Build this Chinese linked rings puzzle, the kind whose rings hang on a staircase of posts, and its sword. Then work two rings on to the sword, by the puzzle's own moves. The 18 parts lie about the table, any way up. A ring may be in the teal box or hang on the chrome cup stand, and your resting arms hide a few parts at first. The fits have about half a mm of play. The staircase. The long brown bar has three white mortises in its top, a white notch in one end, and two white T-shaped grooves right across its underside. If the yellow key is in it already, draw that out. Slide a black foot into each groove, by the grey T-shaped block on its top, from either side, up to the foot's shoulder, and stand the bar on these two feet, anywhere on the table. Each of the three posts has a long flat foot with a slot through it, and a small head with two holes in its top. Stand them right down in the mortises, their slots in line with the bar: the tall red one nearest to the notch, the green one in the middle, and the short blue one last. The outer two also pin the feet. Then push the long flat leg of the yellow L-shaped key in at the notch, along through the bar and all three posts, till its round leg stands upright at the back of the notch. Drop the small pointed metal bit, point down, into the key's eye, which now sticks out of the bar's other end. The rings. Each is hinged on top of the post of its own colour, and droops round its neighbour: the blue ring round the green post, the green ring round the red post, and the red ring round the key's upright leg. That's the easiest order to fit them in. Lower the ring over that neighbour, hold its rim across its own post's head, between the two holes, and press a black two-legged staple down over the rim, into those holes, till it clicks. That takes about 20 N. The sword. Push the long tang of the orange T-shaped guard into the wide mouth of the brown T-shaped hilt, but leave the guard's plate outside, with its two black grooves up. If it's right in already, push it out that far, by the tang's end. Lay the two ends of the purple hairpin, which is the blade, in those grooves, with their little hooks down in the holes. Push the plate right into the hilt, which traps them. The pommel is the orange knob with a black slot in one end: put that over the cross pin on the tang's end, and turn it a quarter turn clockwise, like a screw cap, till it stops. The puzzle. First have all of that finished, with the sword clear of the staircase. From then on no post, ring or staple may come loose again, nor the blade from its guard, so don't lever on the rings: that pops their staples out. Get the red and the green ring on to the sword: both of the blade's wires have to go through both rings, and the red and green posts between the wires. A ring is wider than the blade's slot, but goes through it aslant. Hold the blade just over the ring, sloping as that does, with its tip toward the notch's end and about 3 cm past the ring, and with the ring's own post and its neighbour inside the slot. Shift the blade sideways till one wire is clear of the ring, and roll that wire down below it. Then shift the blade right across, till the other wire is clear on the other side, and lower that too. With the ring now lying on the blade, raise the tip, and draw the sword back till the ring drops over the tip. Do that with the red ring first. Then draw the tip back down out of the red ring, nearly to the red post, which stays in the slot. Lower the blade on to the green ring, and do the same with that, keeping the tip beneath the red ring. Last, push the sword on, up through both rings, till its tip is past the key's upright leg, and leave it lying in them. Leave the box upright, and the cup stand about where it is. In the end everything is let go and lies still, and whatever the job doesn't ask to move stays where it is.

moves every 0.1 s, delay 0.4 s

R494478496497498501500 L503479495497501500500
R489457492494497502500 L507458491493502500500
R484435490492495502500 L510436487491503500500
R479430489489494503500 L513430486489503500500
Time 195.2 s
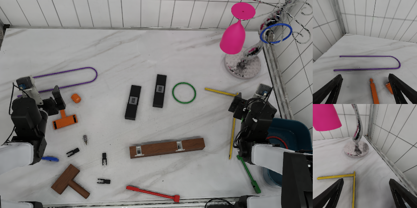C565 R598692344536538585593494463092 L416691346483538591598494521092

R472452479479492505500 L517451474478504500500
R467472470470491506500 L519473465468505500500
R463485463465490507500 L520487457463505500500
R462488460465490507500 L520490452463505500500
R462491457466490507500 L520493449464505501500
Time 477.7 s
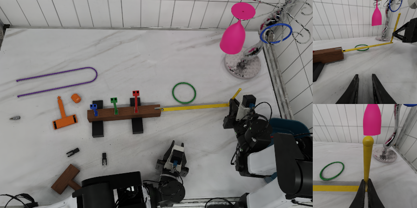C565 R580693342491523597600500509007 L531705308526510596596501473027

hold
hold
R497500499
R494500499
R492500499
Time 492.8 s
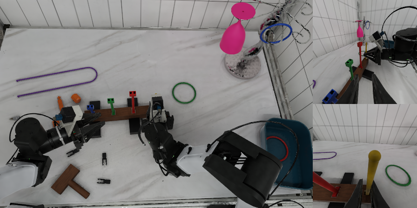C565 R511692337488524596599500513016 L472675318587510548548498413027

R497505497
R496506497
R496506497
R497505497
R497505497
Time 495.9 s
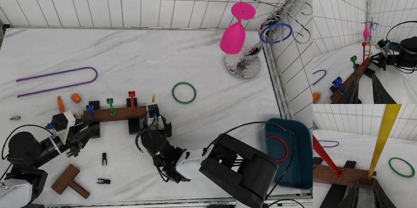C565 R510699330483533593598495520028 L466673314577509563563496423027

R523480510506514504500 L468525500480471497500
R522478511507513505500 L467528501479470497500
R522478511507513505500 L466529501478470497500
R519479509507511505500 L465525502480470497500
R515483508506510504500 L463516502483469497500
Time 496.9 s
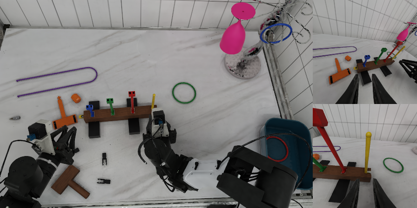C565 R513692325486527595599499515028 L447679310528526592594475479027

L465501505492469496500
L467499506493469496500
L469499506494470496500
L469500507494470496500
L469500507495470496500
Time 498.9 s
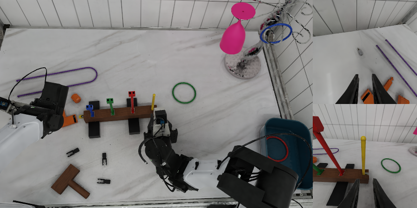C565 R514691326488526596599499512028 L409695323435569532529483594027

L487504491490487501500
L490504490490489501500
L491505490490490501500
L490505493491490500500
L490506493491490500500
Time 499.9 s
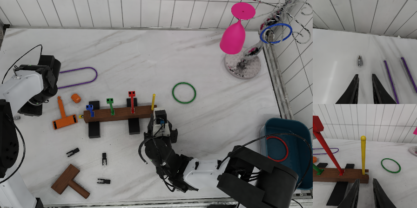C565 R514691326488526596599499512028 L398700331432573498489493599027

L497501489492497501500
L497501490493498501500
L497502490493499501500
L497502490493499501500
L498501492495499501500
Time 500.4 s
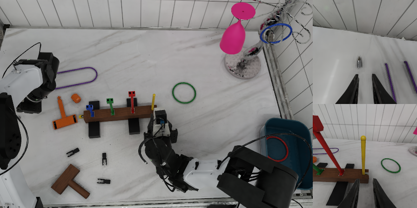C565 R514691326489526596599499512028 L397701332433574492483495598027

L499500495496499501500
L499498498
L499498500
hold
hold
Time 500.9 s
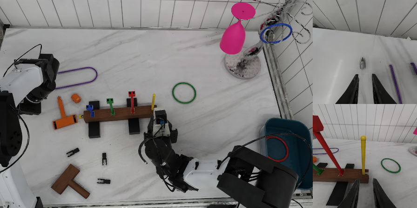C565 R514691326489526596599499512028 L397702329433573487482501598027

hold
L496507499
L493514498
L492517497
L492518497501500501500
L493516499
L493514501
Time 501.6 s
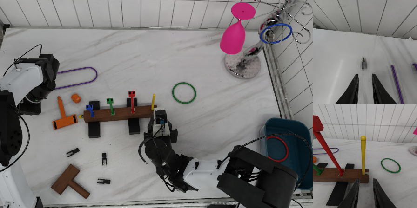C565 R514691326489526596599499512028 L397702329433573486481502598027

L494512501
L494511501501502500500
L494510500502502500500
L493510500
L493509501502502501500
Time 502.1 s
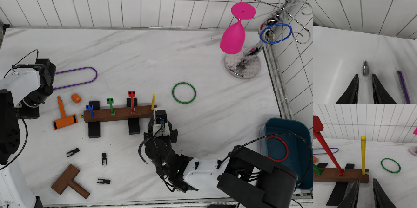C565 R514691326489526596599499512028 L394707327433573485479501598027

L496505503502502501500
L498503503502502501500
L499502502
L499502501
hold
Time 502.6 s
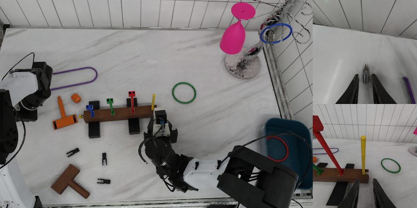C565 R514691326489526596599499512028 L391710326434573486478500598027

hold
hold
hold
hold
hold
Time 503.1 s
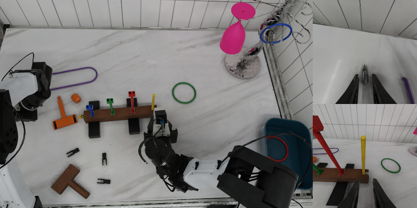C565 R514691326489526596599499512028 L391711327433573487479498598027

hold
hold
hold
hold
hold
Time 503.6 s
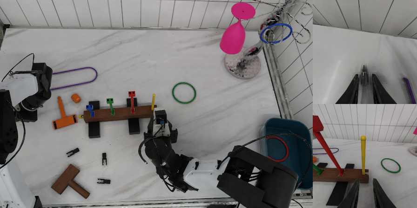C565 R514691326489526596599499512028 L391711327433573488480498598027

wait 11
L500502499499500500500
L500505499498500500500
L500508499497501500500
L500511499496501500500
L500510499496500500500
L500510499496500500500
L500510499496500500500
L500510499497500500500
L500510499497500500500
L500509500
L500505501
L500501502
hold
hold
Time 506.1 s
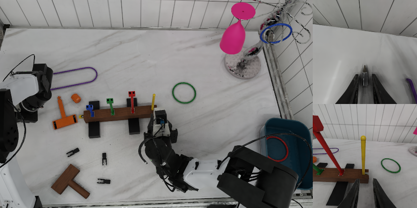C565 R514691326489526596599499512028 L391713326433573486480500598027

hold
L501500501500500499473
L501501501500500499473
L501501500500500499490
L501501499500500499491
L501501499500500499491
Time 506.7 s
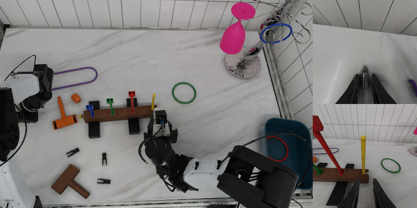C565 R514691326489526596599499512028 L391713327433572486480501598018

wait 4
R492496492499497499500 L500485499
R483492483497493498500 L500470499
R485492485497493498500 L500470499
R476490479496490498500 L506463502502501496491
R471491476494488498500 L512462501503501491491
R469492476494488498500 L513467500503501490491
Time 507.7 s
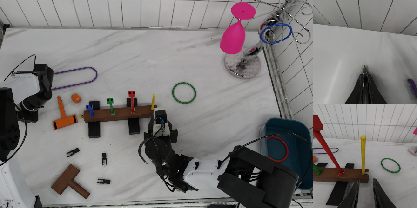C565 R514691325488526596599498513028 L391713327433573485480502598010

R465492476493486498500 L518471499503501486491
R463494477492485497500 L523476498503501483491
R465497479492486496500 L523481498502501483491
R460498482492484496500 L526480498503502481491
R456499485491483496500 L528480499504502479491
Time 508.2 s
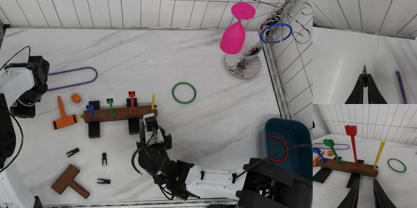C565 R506686317477531592597496525028 L393704327439578486480502598010

R459501488492485497500 L526481499504502482491
R455507491492484496500 L527480500505501481491
R454515493491483493500 L528481500505501480491
R455517496492483493500 L526482500505501481491
R454516499492483494500 L527481501505502481491
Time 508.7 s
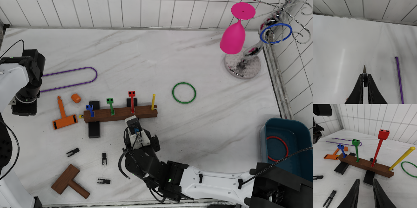C565 R493683311463538585591497541028 L402700327457589488482504598010

R453515501492482494500 L527482500505502480491
R455516504492483494500 L526482501505501481491
R469513502494487495500 L529482500506501478491
R483512498496491496500 L533481501507501475491
R492510495497495497500 L536481501507501473491
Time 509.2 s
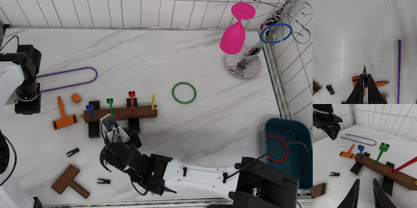C565 R477685310450547573582498557028 L411698327478597492484505599010

R493508497498497498500 L538483500507501472491
R494506499498498499500 L540486499507501471491
R494506499 L541489498506501470491
R495505499 L541490499507501470491
R496503500 L541490502508501469491
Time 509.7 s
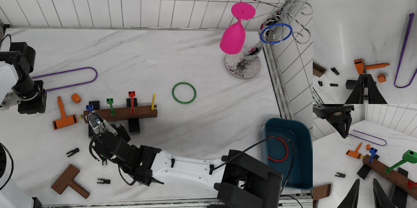C565 R469687311445552565575498566028 L422695327504600497485504599010

R498501500 L540490503509501470491
L539489505510501471491
L536489506510501473491
L534488507510501474491
L530489507510501476491
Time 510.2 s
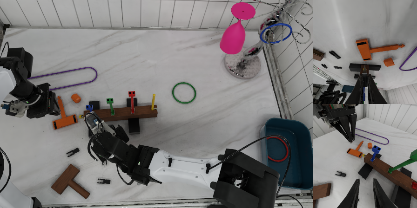C565 R468689311444554563574498567028 L435695325537593499487506599010

L527490507510500479491
L520490506508500484490
L514493507508500489490
L510494507509500492490
L508498505508500494490
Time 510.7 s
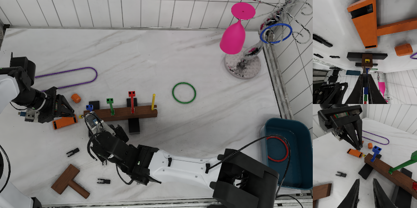C565 R468689311444554563574498567029 L447696325561579503489504599010

L507499504508500494490
L507498505508500495490
L507498505509500495490
L506494506508500496490
L505491506507500496490
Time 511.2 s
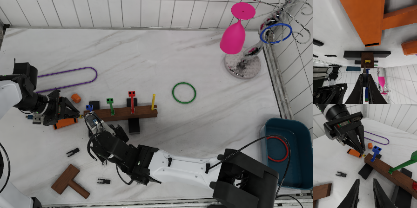C565 R468689311444554563574498567029 L450698325568573507489501599010

L505488507506500496490
L505488506506500496490
L505488506506500496490
L505488506506500496490
L504489506506500496490
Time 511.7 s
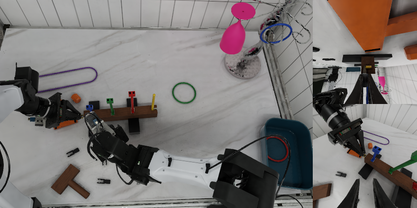C565 R468689311444554563574498567029 L450701325569572509489498599010

L503491505504500498490
L502496502
hold
L499501498
L499501498
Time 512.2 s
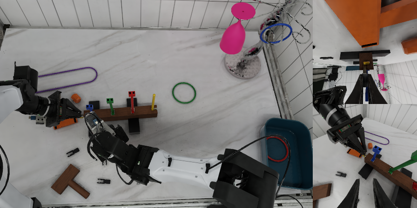C565 R468689311444554563574498567029 L451699326571570512489494599010

L499501498
L500501498
L500501498
hold
hold
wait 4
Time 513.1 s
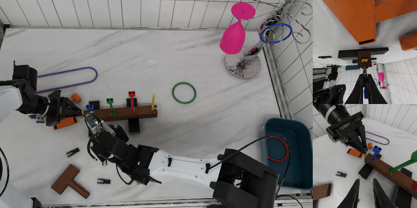C565 R468689311444554563574498567029 L451698326571569513489493599010

L499501502
L499502503
L499503503
L500503504
L500503504
L500503504
L500503504
L500503504
L500503504
L500504503
L500503502
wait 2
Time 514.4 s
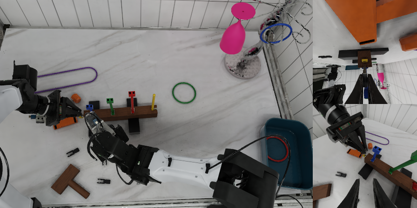C565 R468689311444554563574498567029 L451698327571569513489494599010

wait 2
L500501500499501499490
L500503499
L500505498498501499490
L501505496
L501505496498501499490
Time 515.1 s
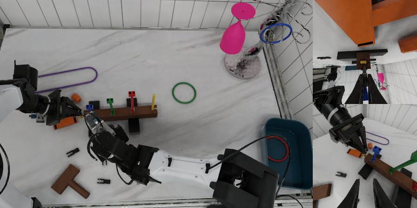C565 R468689311444554563574498567029 L451699327571570513489494599010

L501506496497501499491
L501507495497501499491
L500509494496501500491
L499509494496501501491
L499509494497501501491
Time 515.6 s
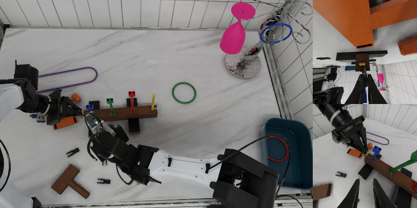C565 R468689311444554563574498567029 L451700328571569512489495599010

L499509493497501501491
L499509493497501501491
L499509493497501501491
L499509493497501501491
L498509493497500501491
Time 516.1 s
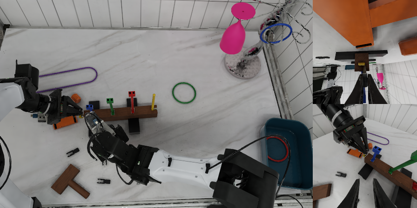C565 R468689311444554563574498567029 L452700328572568511489496599010

L498508493497500502491
L498508493497500502491
L498506494
L498503495499500502491
L498500495
L498498496501500501491
L498495496
L498493497502500502491
L498493497
L498493497
L498493497
L498493497
L499493498
L500494499
L501494500
L502494501
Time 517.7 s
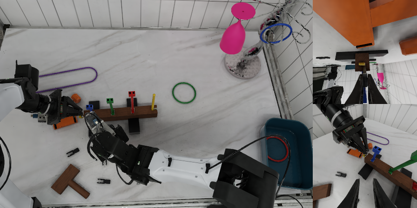C565 R468689311444554563574498567029 L451700328572569511489495599010

L503494502502500497491
L503495502502500497491
L503496502502500497491
L502496502
L502497503
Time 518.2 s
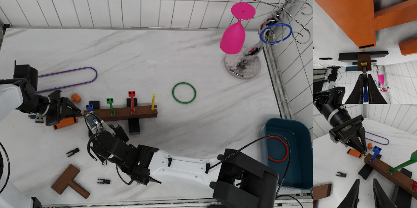C565 R468689311444554563574498567029 L450699327569571511489495599010

L501498503
L500499503
L500499502
hold
hold
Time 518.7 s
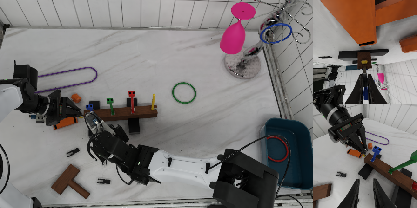C565 R468689311444554563574498567029 L451698327571570512489494599010

hold
hold
L500501500498500500491
L500501500497500498491
L500501500496500497491
